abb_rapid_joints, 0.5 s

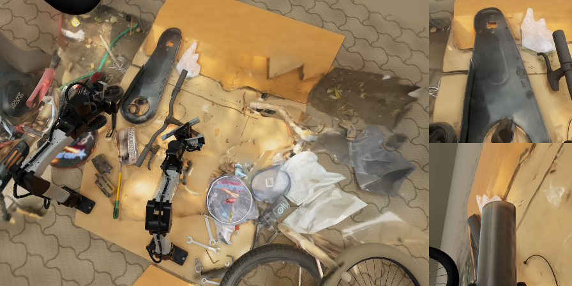R joints 20 126 84 27 10 75, 602 -96 141, 95 16 -26, -20 -33 -92, 27. L joints -2 105 92 -14 0 0, 556 258 267, 89 -3 -45, -3 -100 0, 81. Camera 374 -357 1244, 18 9 -98, 45 -90 0
T_ROB_R: MoveAbsJ [19.6,126.5,83.8,27.1,10.0,75.4], vmax, fine, tool0;
T_ROB_R: g_MoveTo 26.8;
T_ROB_L: MoveAbsJ [-2.1,104.8,92.0,-13.7,-0.1,-0.3], vmax, fine, tool0;
T_ROB_L: g_MoveTo 81.3;

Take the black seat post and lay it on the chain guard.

T_ROB_R: MoveAbsJ [27.7,118.4,73.6,44.7,11.8,99.1], vmax, fine, tool0;
T_ROB_R: g_MoveTo 0.0;
T_ROB_L: g_MoveTo 81.4;
